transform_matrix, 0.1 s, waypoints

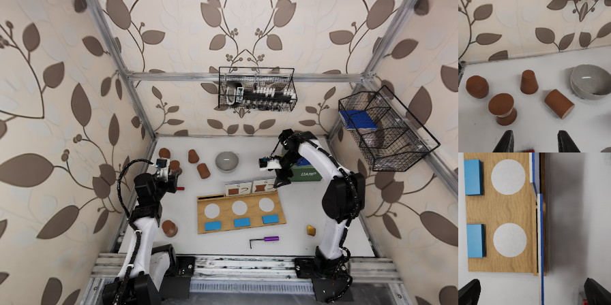R 336 -134 158, -12 39 -91, 99 10 -9, 93. L 324 308 214, 92 -20 -34, -22 -98 0, 38. Camera -124 55 898, 63 1 -77, 1 -100 -1
right matrix: -0.055 0.992 -0.117 0.336 0.916 0.097 0.389 -0.134 0.397 -0.086 -0.914 0.158; gripper: 0.093
left matrix: 0.329 -0.216 0.919 0.324 -0.075 -0.976 -0.203 0.308 0.942 -0.002 -0.337 0.214; gripper: 0.038

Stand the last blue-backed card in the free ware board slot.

right matrix: 0.049 0.997 0.066 0.357 0.923 -0.071 0.378 -0.158 0.381 0.042 -0.923 0.200
left matrix: 0.289 -0.301 0.909 0.321 -0.080 -0.954 -0.290 0.286 0.954 0.012 -0.299 0.217; gripper: 0.040
